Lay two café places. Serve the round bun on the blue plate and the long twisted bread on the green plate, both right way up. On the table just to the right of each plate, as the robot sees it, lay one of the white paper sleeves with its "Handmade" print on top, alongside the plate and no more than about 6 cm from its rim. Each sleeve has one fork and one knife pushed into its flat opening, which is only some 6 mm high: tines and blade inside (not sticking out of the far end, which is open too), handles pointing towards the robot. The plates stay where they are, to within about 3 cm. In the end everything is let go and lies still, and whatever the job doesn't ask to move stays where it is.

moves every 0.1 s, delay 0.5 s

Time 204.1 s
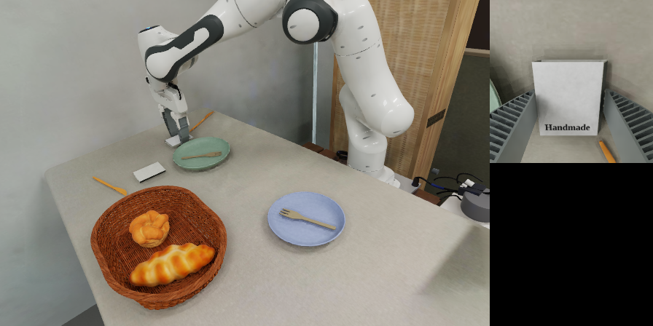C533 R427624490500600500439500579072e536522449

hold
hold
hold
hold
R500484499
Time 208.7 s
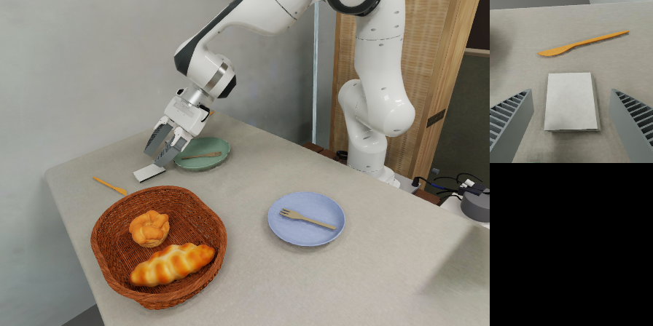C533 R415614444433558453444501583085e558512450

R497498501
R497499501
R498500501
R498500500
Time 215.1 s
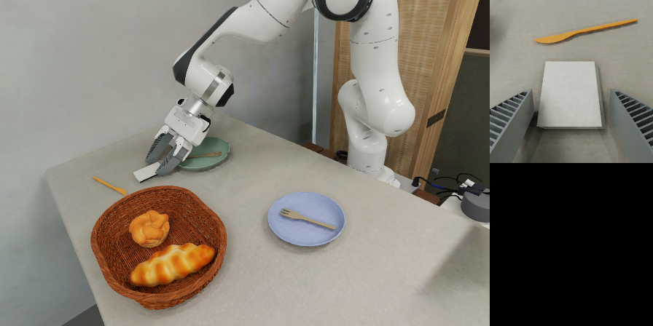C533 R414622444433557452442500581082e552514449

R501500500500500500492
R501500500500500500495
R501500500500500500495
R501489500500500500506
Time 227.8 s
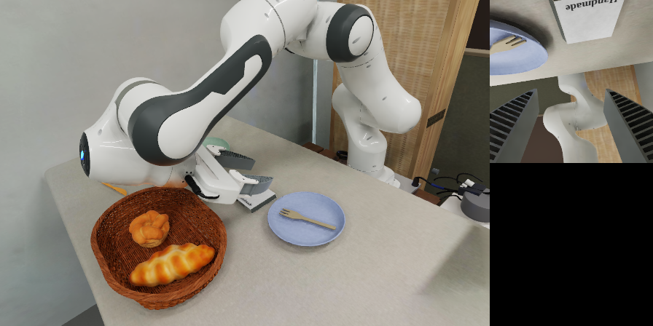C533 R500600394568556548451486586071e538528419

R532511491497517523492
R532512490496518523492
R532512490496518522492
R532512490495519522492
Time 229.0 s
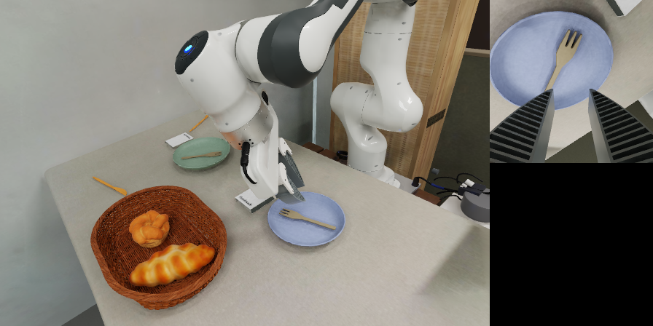C533 R519605377540590515514477596037e575509443

R510518500495510511500
R510517500495509510500
R508514501496507508500
R507513502496506508500
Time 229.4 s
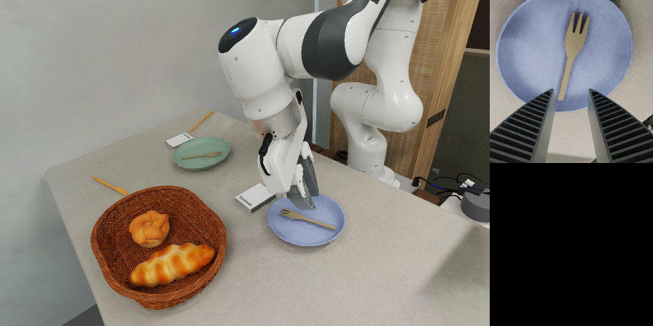C533 R525608373529596504535485593037e587509451

R505513502496506508500
R505515501496506508500
R505513502497505507500
R504511504498503506500
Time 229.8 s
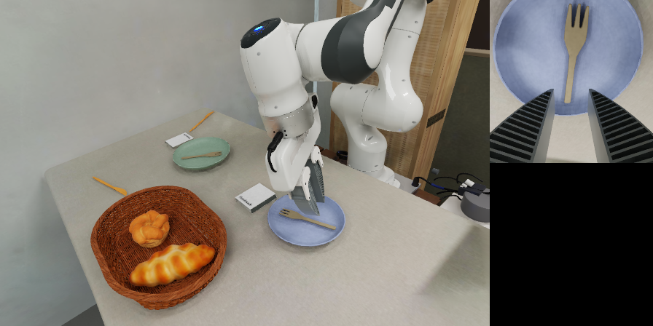C533 R527611372523597498545492589037e593509456

R503508504498501505500
R502507504498500505500
R501507504499500505500
R501507504499500505500
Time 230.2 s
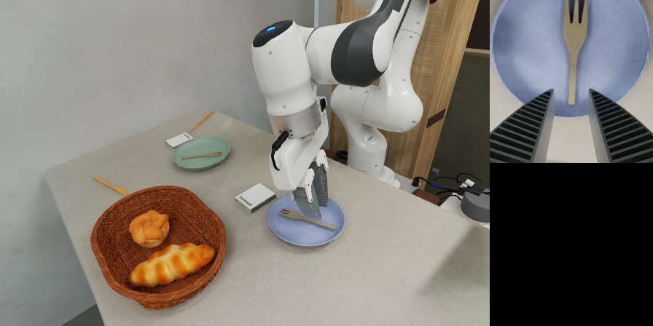C533 R528613371519598493551496586037e596510458

R501507503499499505500
R501507503499499505500
R501507504499499504500
R501507504499499504500
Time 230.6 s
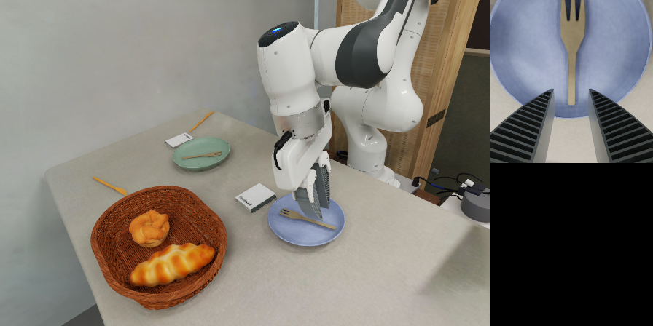C533 R528613371518598492553497585037e597510459

R501507504499499504500
R501512504499499504500
R501517504499499504500
R501519504499499504500
R501518504499499503500
R501514503499499503500
R500513502499498503500
R500513501499498503500
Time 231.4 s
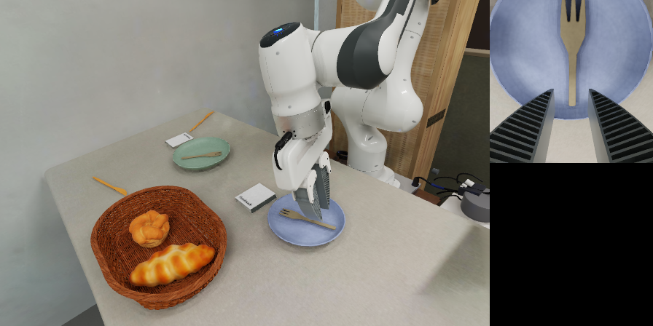C533 R528614371517598492554498584037e598511459

R500511501500498503500
R500511501500498502500
R500511501500498502500
R499510500499498502500
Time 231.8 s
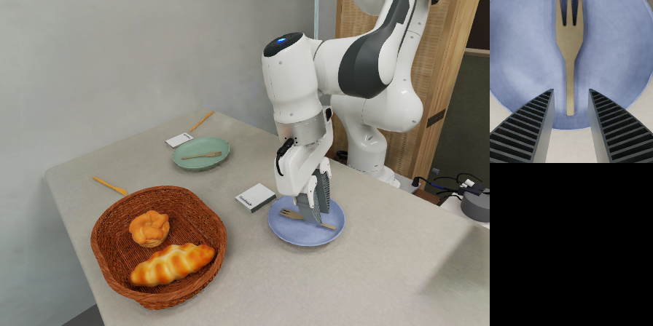C533 R529618371516598492554498584037e598511459

R499509500499498502500
R499508500499498502500
R499507500500498502500
R499506500500497502500
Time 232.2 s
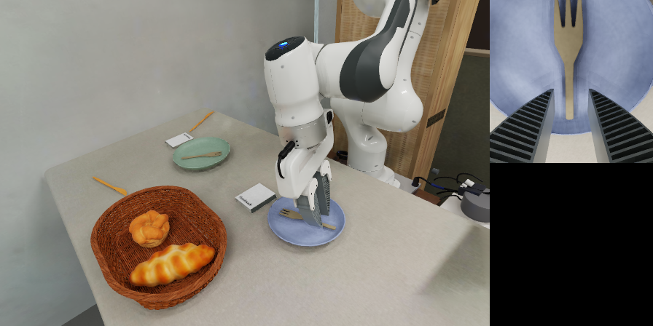C533 R529620372516598492554498584037e598511459

R499506500500497502500
R499506500500498502500
R499506500500498502500
R499506500500498502500
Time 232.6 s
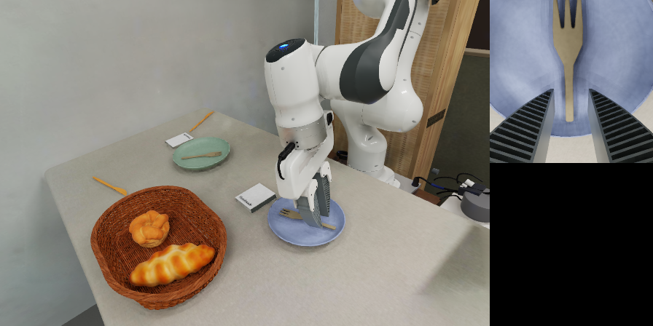C533 R529621372516598491555499584037e598511459

R499506500500498502500
R499506500500498502500
R499506501
R499504502
R498503502
R498501502
R498501502
R498500502
R498500502
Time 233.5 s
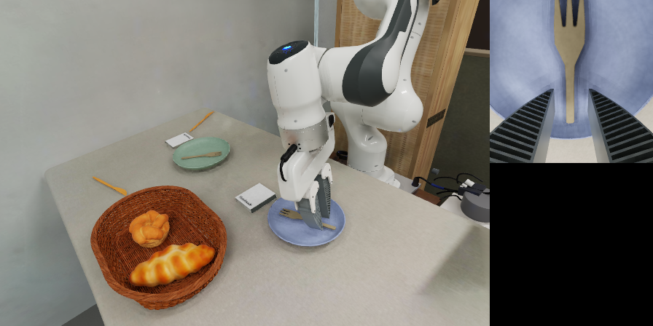C533 R529622371515599491554499584037e598511459

R498500502
R498500502
R498500502
R498500502
R498500502
R498500502
R498500502
hold
R499500501500500500495
R500500500500500500495
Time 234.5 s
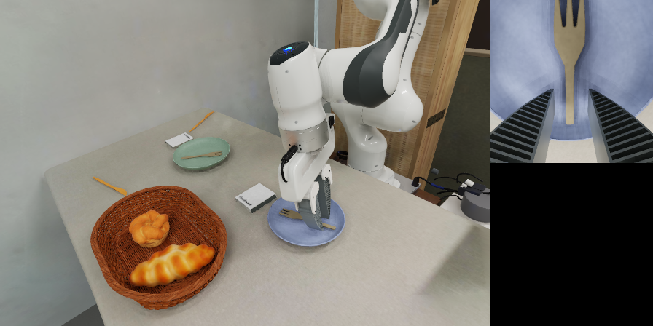C533 R529622371514599491554499584037e598511459

R500500500500500500491
R500500500500500500491
R500500500500500500491
R500500500500500500491
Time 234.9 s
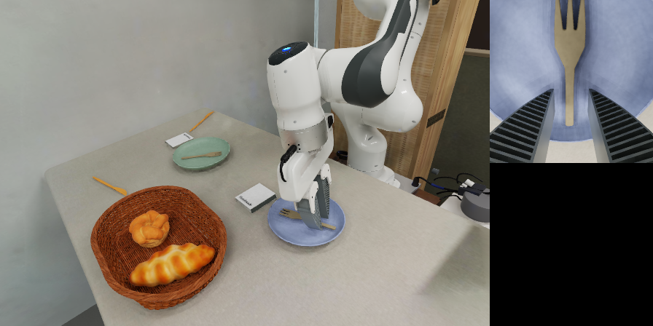C533 R529622372514599491553500585036e598511459

R500500500500500500491
R500500500500500500491
R500500500500500500493
R500500500500500500494
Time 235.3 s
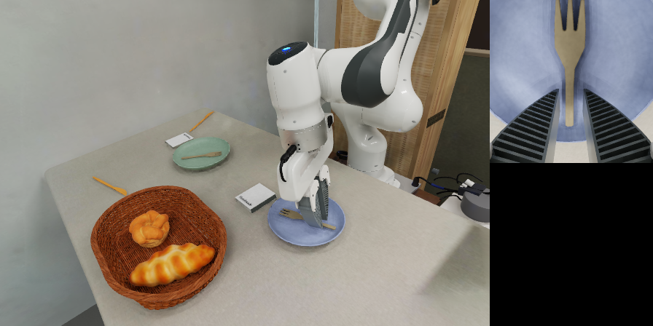C533 R529622372514599491553500585024e598511459

R500500500500500500495
R500500500500500500495
R500500500500500500495
R500500500500500500506
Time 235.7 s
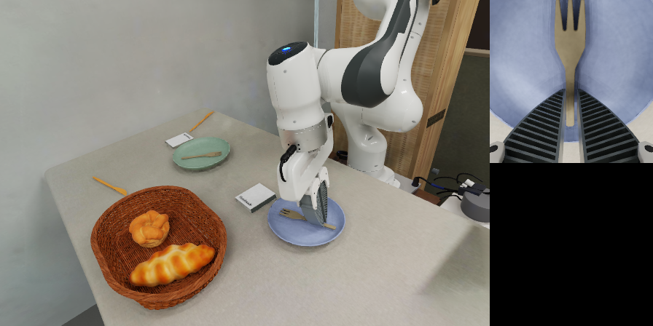C533 R529622372514599491553500585011e598511459

R500489500
R500478500
R500470500
R502465502
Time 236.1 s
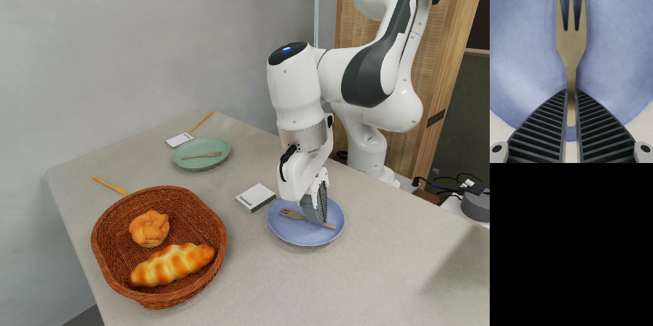C533 R528622372514599491553500585009e598511459

R503472504
R503481505
R504489506
R504493506503500498500
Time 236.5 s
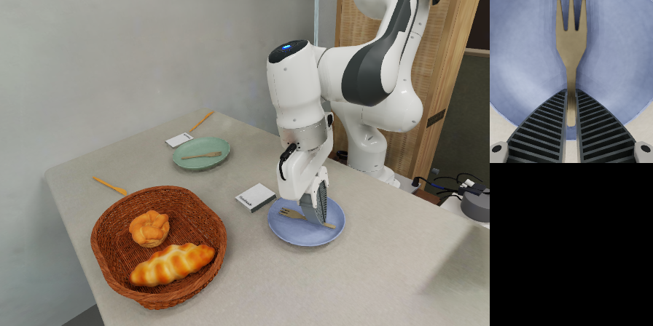C533 R528620371514599491553501585009e599511459

R504494506503500498500
R503494506503500498500
R503493505502501498500
R503493505502501498500
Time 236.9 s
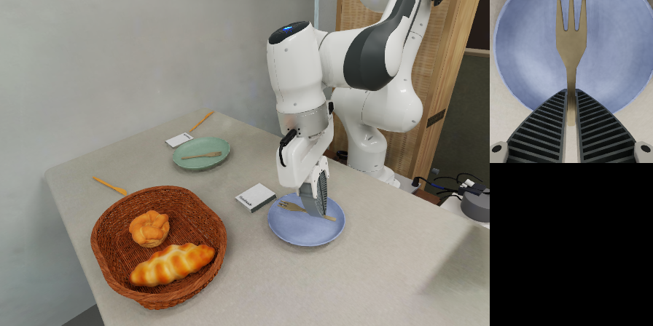C533 R528614370513599489553503585009e601511461

R503493505502501498500
R504493505502501498500
R504493505502501498500
R503494504
R502495504
R502495503
R502495503
R502495503
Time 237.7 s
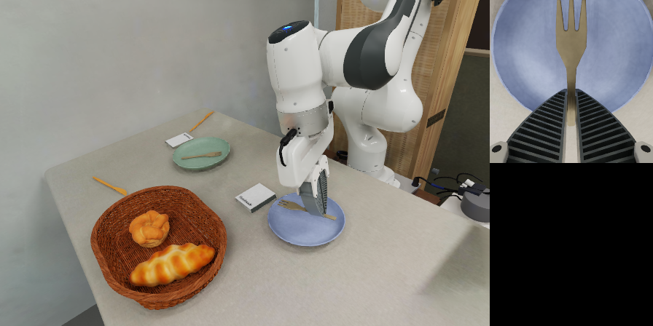C533 R528614371513599490552502585009e601512461

R502495503
R502495503
R502496503
R501497502
R501499501
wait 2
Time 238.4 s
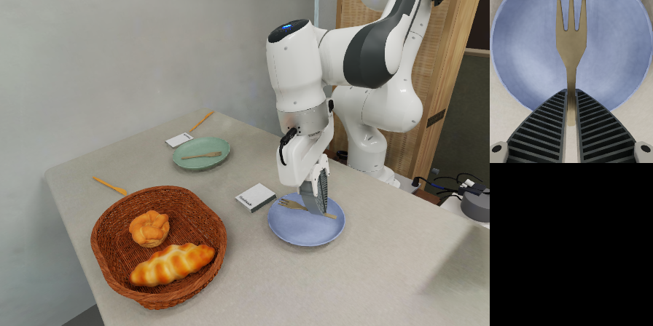C533 R528613371514599490552501585009e601512461

hold
R500494507501495500507
R500488512501490501500
R499484522500482501500
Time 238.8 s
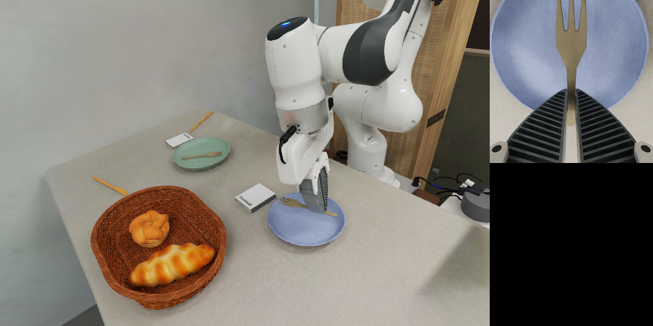C533 R528613372514599491553500585009e601512461

R499483528499476501500
R499488535499473501500
R500494538499471501500
R502498539499470501500
R503502540498470500500
R504504540498470500500
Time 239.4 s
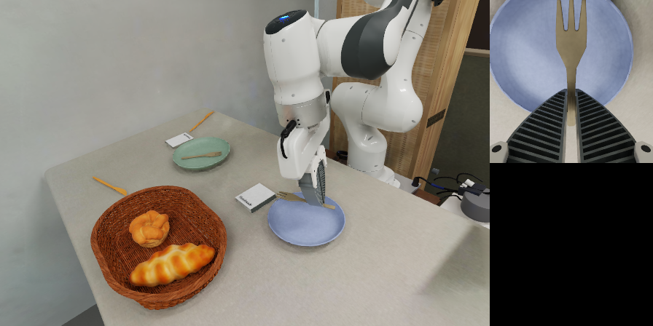C533 R528610376514599494545498589009e602512463

R505505540498470500500
R505505540498469499500
R505505539498469499500
R504505539498469499500
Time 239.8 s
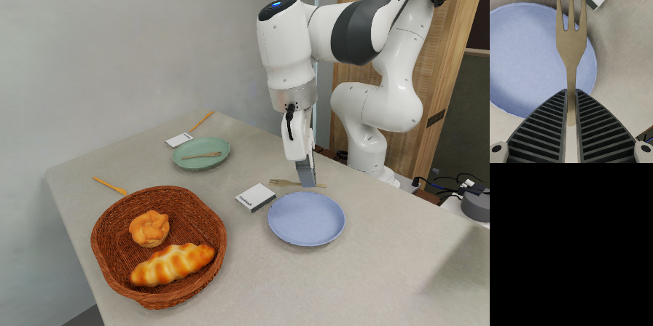C533 R526606389514599499521498598009e605514467

R504505538498469499500
R504509534498469498500
R504514531497469498500
R504524523497470497500
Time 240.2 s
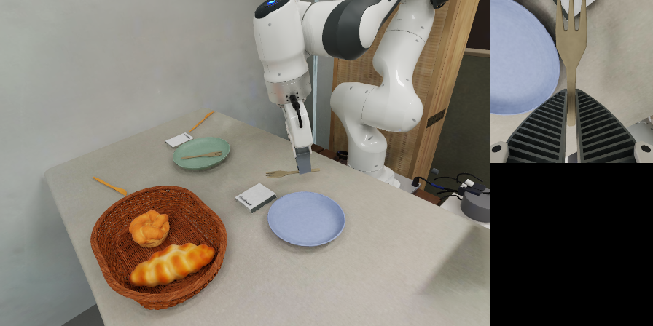C533 R525606402515599504494497600009e608516473

R504531516498471497500
R505527507498478498500
R503527499498484500500
R499526494497488501500
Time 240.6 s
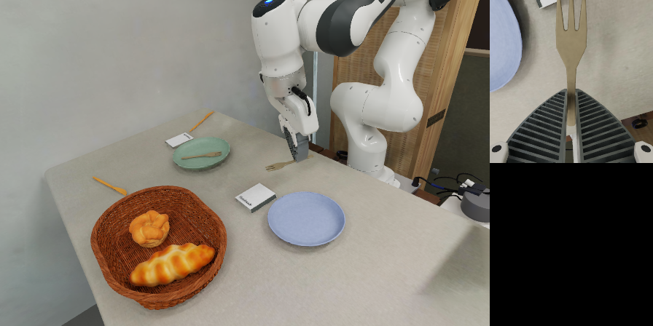C533 R525607416515599509467497594009e610519478

R498526492496490502500
R497521491496492501500
R497518490496493501500
R496517490496494501500
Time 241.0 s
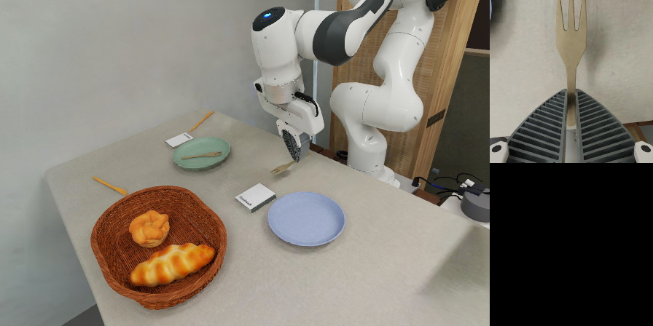C533 R526613424517598513447498585009e611521482

R496515490497495501500
R496515490497495501500
R496514490498495501500
R496515490498495500500
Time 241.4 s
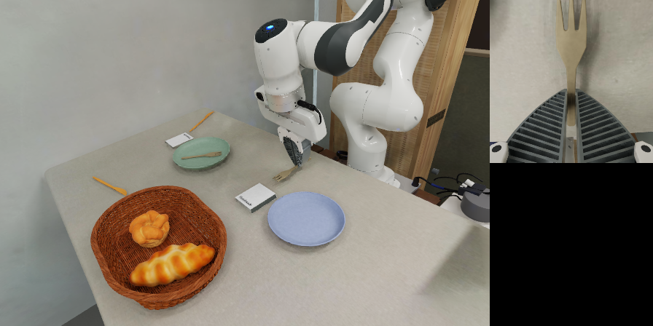C533 R527618424517598514443498582009e610521482

R496515489498495500500
R495516489498496500500
R495516490498496500500
R496514490498496500500
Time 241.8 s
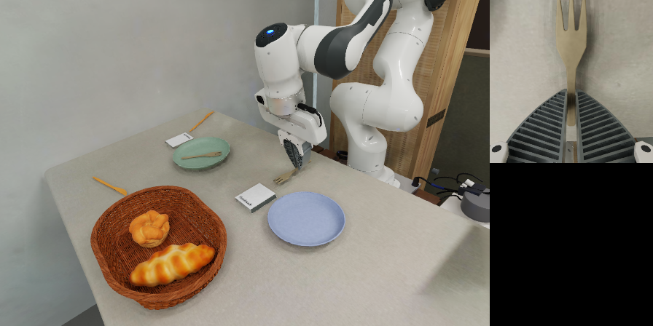C533 R527620424517598513442499582009e610521482

R496512490498496500500
R496510490498495501500
R495509490497495501500
R495509490497496501500
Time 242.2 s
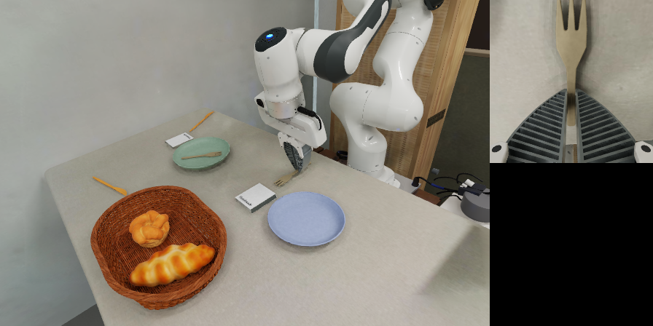C533 R527622424518597514442499582009e609520481

R495509490497496501500
R496509490497496501500
R496509490498496501500
R496509490498496501500
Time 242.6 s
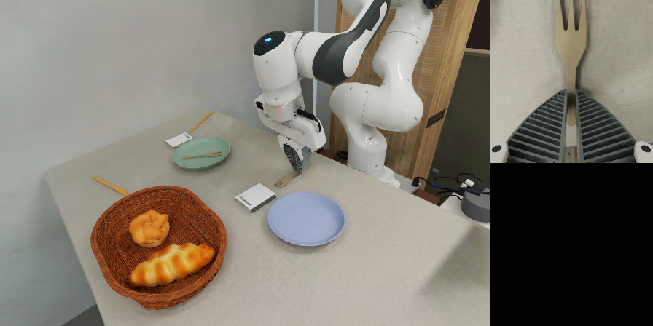C533 R527623424518597515442499582009e608519481

R496509490498496501500
R496509490498496501500
R496509490497496501500
R497508491498496500500
R498506494498497500500
R499505496
R499504496
R499504496
R499499498
R500494500
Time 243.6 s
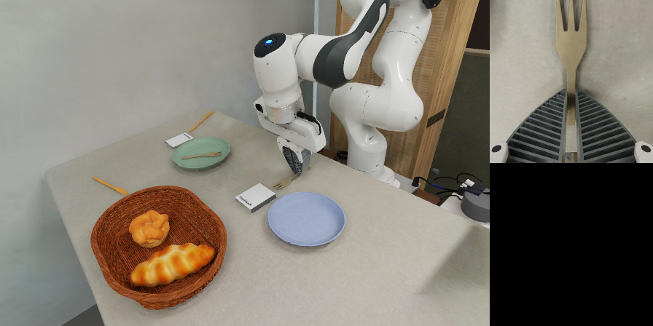C533 R526624423517597514441499580009e607519480

R498495498498499501500
R497495496497499502500
R496496494497499502500
R494497492497499502500
R494497492498499501500
R496498493
R497499494
R497499494
R497499494
